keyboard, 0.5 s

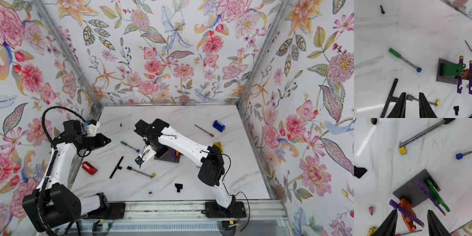R -101 713 352, -7 99 10, -67 -12 73, 43. L -378 706 418, 38 77 52, 89 -46 4, 19. Camera 901, 0 77 64, 100 0 0

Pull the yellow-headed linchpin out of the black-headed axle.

R> a23 f54 s22 i2 q11 l4 L> d1
